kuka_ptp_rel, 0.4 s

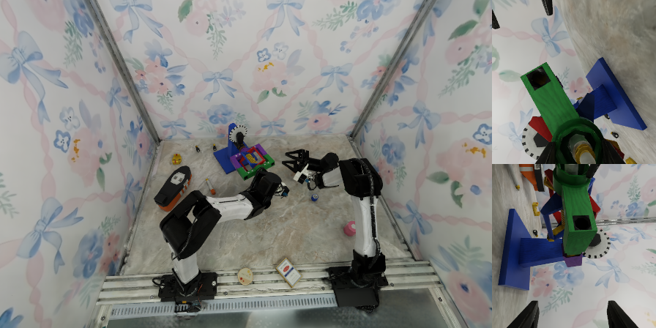R joints 5 139 71 88 -71 -69, 471 -106 137, 22 97 11, 1 -11 99, 55. L joints -50 102 56 17 -42 89, 381 22 155, 93 -8 -37, -32 35 -88, 36. Camera -123 113 859, 62 -3 -78, -5 -100 1

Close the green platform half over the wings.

R: GRIP(56.1)
L: PTP_REL {A1 -0.02, A2 0.12, A3 0.07, A4 0.09, A5 -0.03, A6 0.01}
L: GRIP(0.0)
